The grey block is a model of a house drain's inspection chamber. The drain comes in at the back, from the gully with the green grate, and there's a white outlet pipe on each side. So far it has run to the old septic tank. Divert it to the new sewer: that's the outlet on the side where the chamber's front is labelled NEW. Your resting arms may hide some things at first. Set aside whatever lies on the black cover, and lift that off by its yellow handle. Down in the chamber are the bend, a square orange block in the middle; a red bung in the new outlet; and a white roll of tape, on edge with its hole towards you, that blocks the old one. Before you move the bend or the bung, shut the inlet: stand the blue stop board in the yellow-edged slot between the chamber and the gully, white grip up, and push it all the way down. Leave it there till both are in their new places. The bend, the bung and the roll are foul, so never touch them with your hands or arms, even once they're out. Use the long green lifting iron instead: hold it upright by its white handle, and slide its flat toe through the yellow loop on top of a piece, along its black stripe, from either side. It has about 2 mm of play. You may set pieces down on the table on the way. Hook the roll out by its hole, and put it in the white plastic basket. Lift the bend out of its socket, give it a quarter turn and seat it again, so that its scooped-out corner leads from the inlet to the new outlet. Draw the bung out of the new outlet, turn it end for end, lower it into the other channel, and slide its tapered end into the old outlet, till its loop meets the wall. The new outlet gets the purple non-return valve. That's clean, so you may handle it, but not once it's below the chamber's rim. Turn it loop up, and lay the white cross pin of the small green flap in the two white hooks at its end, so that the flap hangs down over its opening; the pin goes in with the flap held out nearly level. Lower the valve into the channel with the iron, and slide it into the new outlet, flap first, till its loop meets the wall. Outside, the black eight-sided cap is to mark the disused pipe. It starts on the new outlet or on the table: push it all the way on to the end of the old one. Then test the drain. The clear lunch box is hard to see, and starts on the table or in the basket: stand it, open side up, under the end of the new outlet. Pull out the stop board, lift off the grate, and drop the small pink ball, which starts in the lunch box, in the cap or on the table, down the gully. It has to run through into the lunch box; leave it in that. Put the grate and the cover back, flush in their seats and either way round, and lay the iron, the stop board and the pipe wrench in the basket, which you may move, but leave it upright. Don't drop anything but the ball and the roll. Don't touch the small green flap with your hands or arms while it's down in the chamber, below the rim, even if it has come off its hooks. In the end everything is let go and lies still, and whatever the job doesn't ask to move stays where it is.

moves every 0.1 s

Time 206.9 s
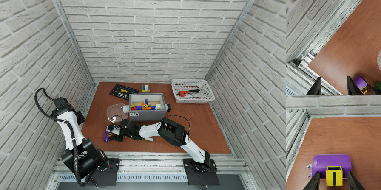C550 R444708329410543501501501600046 L400672335478594527577500563042

hold
hold
hold
hold
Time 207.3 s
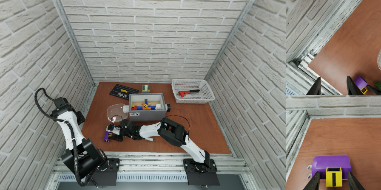C550 R444707329410543501501501600046 L400672335478594527577500563042

R500500500501500500465
R500500500501500500465
R500500500501500500482
R500500500501499500489
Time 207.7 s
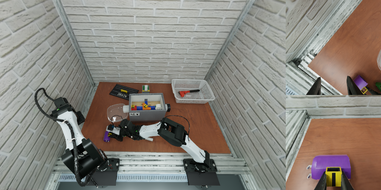C550 R444707329410543501501500600023 L400672335478594527577500563042

R500500499501499500489
R500500500501499500489
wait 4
R508489499499500499490
R516479499498500497490
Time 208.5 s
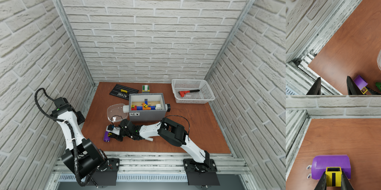C550 R444707329410543501501500600023 L401672335478594527577500563042

R526464502496503496490
R534450505494506495490
R537443509490512494490
R538443515487517493490
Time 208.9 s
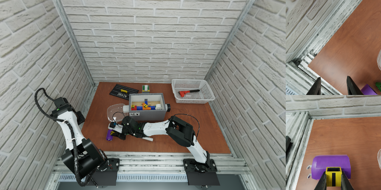C550 R451696329412548503505504600023 L401672335478594527577500563042

R541458514485520491490
R544475512483521488490
R547488509483521487490
R549491508483522487490
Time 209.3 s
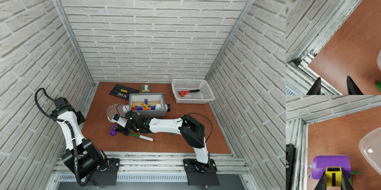C550 R461687332418556511523515596023 L401672335478594527577500563042

R553489507484523487490
R554485507484524488490
R554485506486524489490
R555488505486523490490
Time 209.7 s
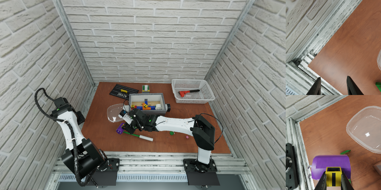C550 R473682334427566518543524587023 L401672335478594527577500563042

R556494504487523489490
R557497502487523489490
R558498501488524489490
R560498500489524489490
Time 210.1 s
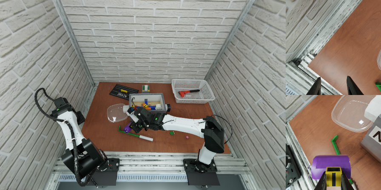C550 R486681335437574524561528574023 L401672335478594527577500563042

R559498499490523489490
R557499499491522489490
R559501498491523489490
R562504496492523488490
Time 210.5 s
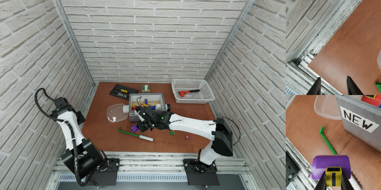C550 R498680334448581528575527560023 L401672335478594527577500563042

R562505495492523488490
R561505495493523488490
R559506495494522488490
R560508494495522488490
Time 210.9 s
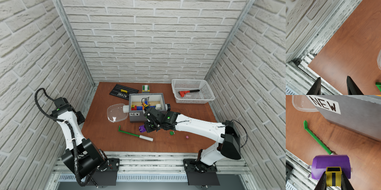C550 R511680333461586531587524544023 L401672335478594527577500563042

R562510493495522488490
R563510493496522487490
R561510493496522487490
R559511493497521487490
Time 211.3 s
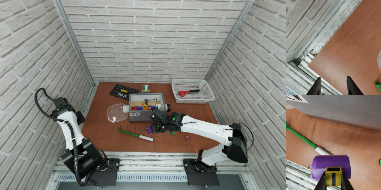C550 R524682332473590533595518527023 L401672335478594527577500563042

R558514492497520487490
R558516492498520487490
R555519491498519486490
R553521491499517486490
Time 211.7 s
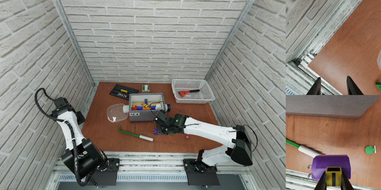C550 R535686330486593534599510513023 L401672335478594527577500563042

R544527494499515487490
R536531497500513489490
R525523500501510492490
R516516504502507494490
